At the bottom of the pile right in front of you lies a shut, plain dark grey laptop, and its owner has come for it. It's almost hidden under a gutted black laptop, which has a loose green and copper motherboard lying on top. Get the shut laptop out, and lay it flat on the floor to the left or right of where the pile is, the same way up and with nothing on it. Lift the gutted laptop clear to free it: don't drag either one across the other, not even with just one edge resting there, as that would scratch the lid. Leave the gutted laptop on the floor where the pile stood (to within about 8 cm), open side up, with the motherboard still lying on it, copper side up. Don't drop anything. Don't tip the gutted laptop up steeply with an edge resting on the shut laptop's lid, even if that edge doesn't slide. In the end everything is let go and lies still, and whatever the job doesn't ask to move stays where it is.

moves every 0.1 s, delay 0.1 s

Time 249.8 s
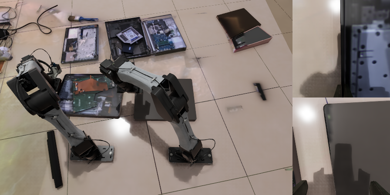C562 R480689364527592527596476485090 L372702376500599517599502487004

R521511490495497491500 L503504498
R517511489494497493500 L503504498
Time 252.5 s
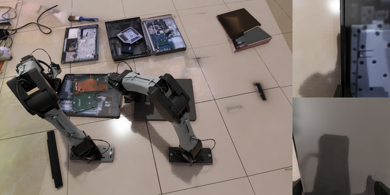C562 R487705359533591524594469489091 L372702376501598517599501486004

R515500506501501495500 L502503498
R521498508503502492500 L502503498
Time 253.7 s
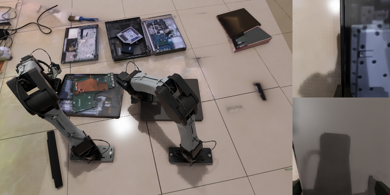C562 R497705359533592523594469488093 L372702376501598517599501486004

R561491513507503483500 L501503498
R561491513507503482500 L501503498
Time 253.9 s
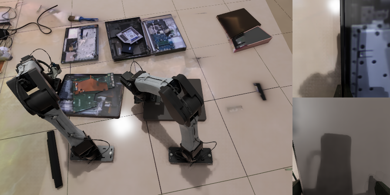C562 R502704359533592523594469488093 L372702376501598517599501486004

R562491512507503482500 L501503498
R561491512507503482500 L501503498
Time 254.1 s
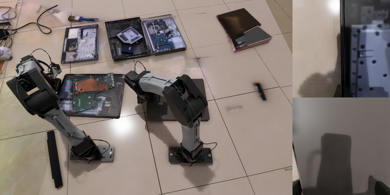C562 R505704359533592523594469488093 L372702376501598517599501486004

R562491511507503482500 L501503498
R562491511506503482500 L501503498
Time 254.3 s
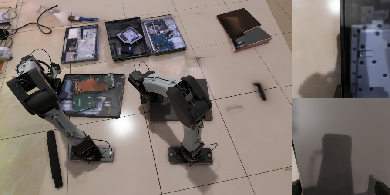C562 R510704359533592523594469488093 L372702376501598517599501486004

R562491510506503481500 L501503498
R562490510506504481500 L501503498
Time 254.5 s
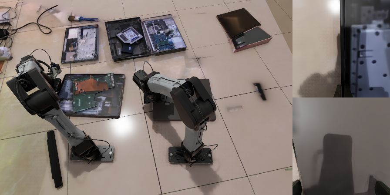C562 R514704359533592523594469488093 L372702376501598517599501486004

R562491509506504481500 L501503498
R563490508506504481500 L501503498
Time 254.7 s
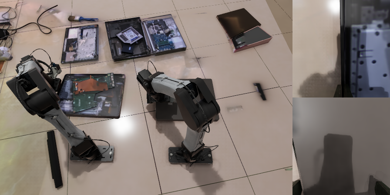C562 R518704358533592523594469488093 L372702376501598517599501486004

R563490507506504480500 L501503498
R563490507505505479500 L501503498
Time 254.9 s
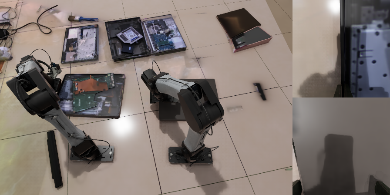C562 R522704358532592524595470488093 L372702376501598517599501486004

R563490507505505480500 L501503498
R563490506505505480500 L501503498
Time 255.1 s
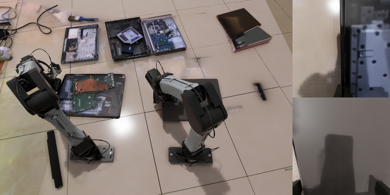C562 R526704358532592524595470488093 L372702376501598517599501486004

R565489505505505479500 L501503498
R564488505504505479500 L501503498
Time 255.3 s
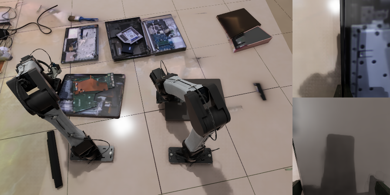C562 R529704358532592524595470487093 L372702376501598517599501486004

R564488504504505479500 L502503498
R563488504504506479500 L501503498
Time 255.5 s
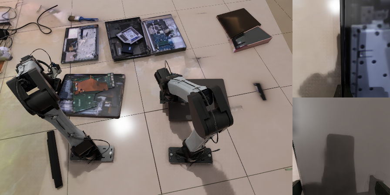C562 R534704358533592524594470487093 L372702376501598517599501486004

R563488503503506479500 L501503498
R563488502503506479500 L501503498
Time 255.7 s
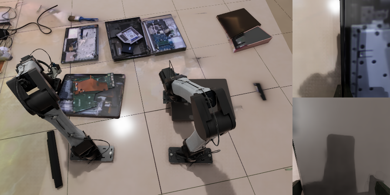C562 R538704358533592524594470487093 L372702376501598517599501486004

R564488502503507479500 L502503498
R564487501503507479500 L501503498
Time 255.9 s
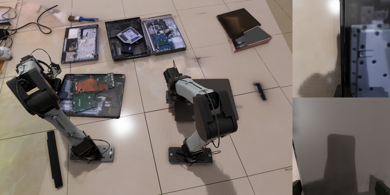C562 R542704358532592524594470487093 L372702376501598518599501486004

R564487500502507479500 L501503498
R564486500502507479500 L501503498
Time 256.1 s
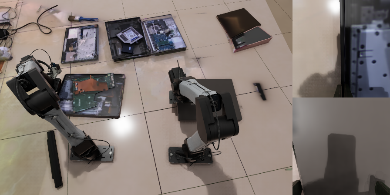C562 R547704357533592523594470487093 L372702376501598518599501486004

R564486500501508479500 L501503498
R563486500501508479500 L501503498
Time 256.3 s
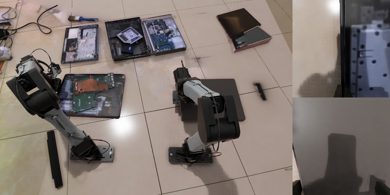C562 R551704357532592523594470487093 L372702376501598518599501486004

R564486499501508479500 L501503498
R564486498501508479500 L501503498
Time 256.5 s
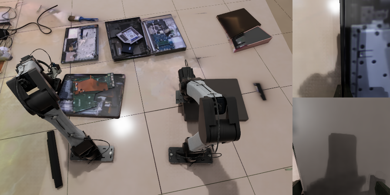C562 R553704357532592523595470487093 L372702376501598518599501486004

R566485497500509479500 L502503498
R566484496500509479500 L501503498
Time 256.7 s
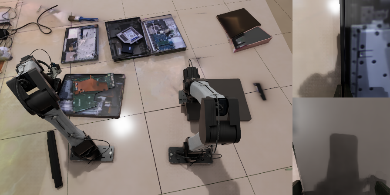C562 R557704357532592523595471487093 L372702376501598518599501486004

R566484497500509479500 L501503498
R565485497500509479500 L501503498
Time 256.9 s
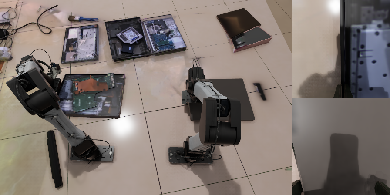C562 R563704357532592523595470487093 L372702376501598518599501486004

R564484496500509479500 L501503498
R564484496499510479500 L501503498
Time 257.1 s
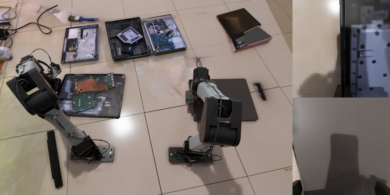C562 R566704357532592524595470487093 L372702376501598518599501486004

R564483496499510480500 L501503498
R565483496499510481500 L501503498
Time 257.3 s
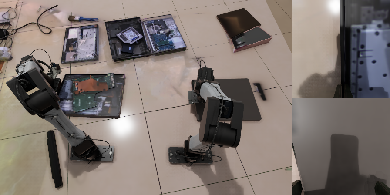C562 R569704356532592524595470487093 L372702376501598518599501486004

R566483497498510481500 L501503498
R566483497498510480500 L501503498
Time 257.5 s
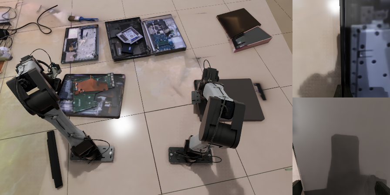C562 R573704356532592524595470487093 L372702376501598518599501486004

R566483498498510480500 L501503498
R564482499498510481500 L501503498
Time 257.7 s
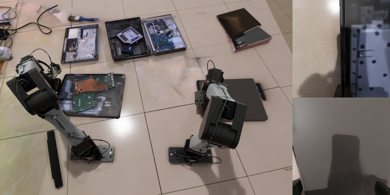C562 R577704355532592524595471487093 L372702376501598518599501486004

R565482499498511480500 L501503498
R559481500498511480500 L501503498
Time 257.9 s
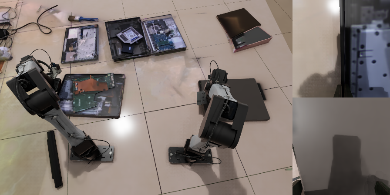C562 R579704355530592525595472488093 L372702376501598518599501486004

R554481500498512479500 L501503498
R551481500498512479500 L501503498
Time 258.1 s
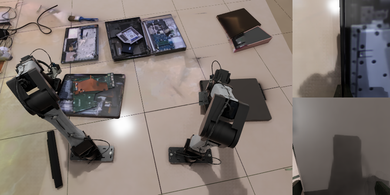C562 R581704355530592525595472489093 L372702376501598518599501486004

R550481499498513479500 L501503498
R550481499498513479500 L501503498
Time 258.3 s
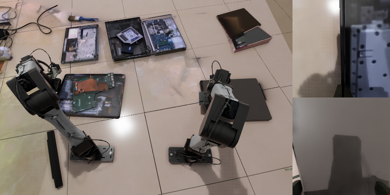C562 R581704355530592525595472489093 L372702376501598518599501486004

R550481499498513479500 L501503498
R550481499498513479500 L501503498
R549481499498513479500 L502503498
R542483499499511483500 L501503498
R534485499499509486500 L501503498
R516488499499505492500 L501503498
R498492500499501499500 L501503498
R483490501 L501503498
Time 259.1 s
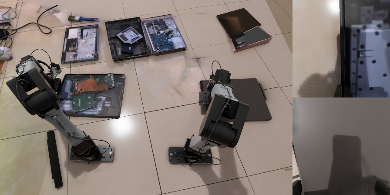C562 R581704353531592523595471490092 L372702376501598518599501486004

R469488508502500499500 L501503498
R447481512503501500500 L501503498
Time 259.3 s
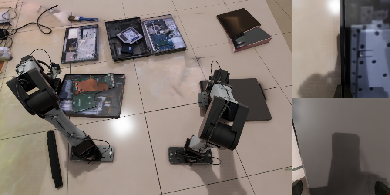C562 R576702353530593522595471492092 L372702376501598518599501486004

R434475511503503500500 L501503498
R425471515505506500500 L501503498
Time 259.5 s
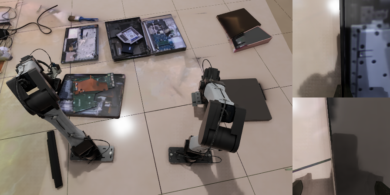C562 R564701352528594519596471498092 L372702376502598518599501486004

R423468522508508501500 L501503498
R420477521507510504500 L501503498
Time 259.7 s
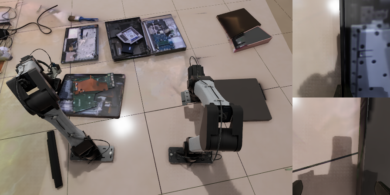C562 R554697353529594520596471499092 L372702376502598518599501486004

R418488519505511506500 L501503498
R415497516502511509460 L501503498
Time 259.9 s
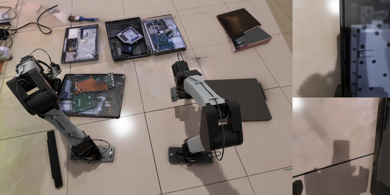C562 R541693356527594522596473499092 L372702376502598518599501486004

R412500514501511511460 L502503498
R409500514500510513460 L501503498
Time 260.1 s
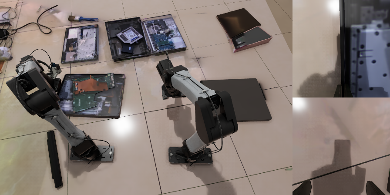C562 R524692359524595521597476497053 L372702376502598518599501486004

R406502512498509514476 L501503498
R405503510497508515489 L501503498
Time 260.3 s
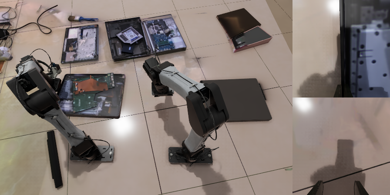C562 R509692361518596520598482495030 L372702376502598518599501486004

R404504508496507515500 L501503498
R405505506496506513500 L501503498
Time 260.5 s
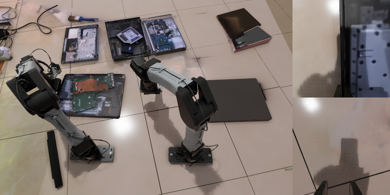C562 R498691363514597519599487494029 L372702376502598518599501486004

R406507506496506511500 L501503498
R419511504497505508500 L501503498
